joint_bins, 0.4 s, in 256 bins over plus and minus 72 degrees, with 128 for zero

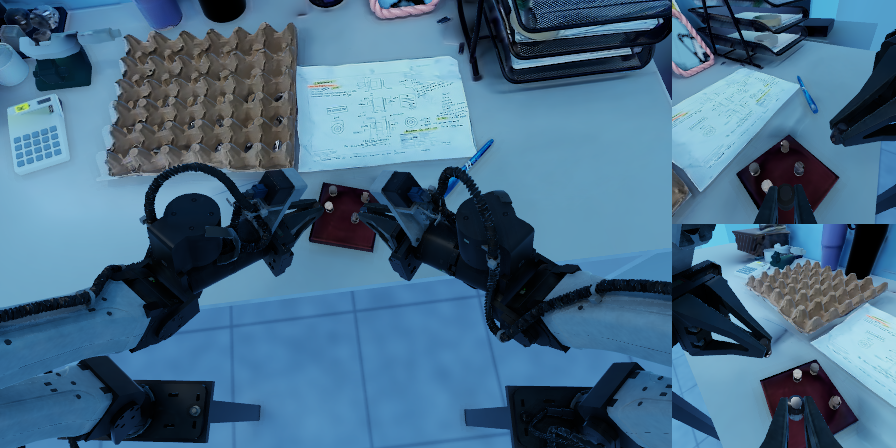R joints 45 83 21 44 -11 -4, 249 -18 117, 53 79 -31, 83 -55 0, 11. L joints -38 77 17 40 14 6, 258 60 112, 57 -75 -33, -80 -60 -1, 11. Camera -2 -11 687, 38 6 -92, 2 -100 -6

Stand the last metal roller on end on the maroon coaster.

128 152 124 156 128 128 15 128 155 122 162 128 128 12
